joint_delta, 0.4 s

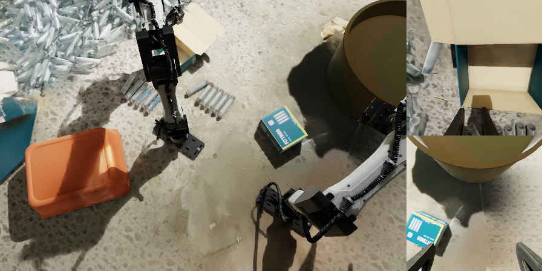R joints -13 77 99 -83 -6 -12, 279 -277 309, 50 -2 -87, 0 -100 2, 94. L joints 47 101 80 -59 3 60, 252 491 108, 16 10 -98, -21 -97 -14, 21. Camera -217 -36 983, 27 19 -95, 58 -82 0

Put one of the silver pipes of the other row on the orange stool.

L362192218580481430506
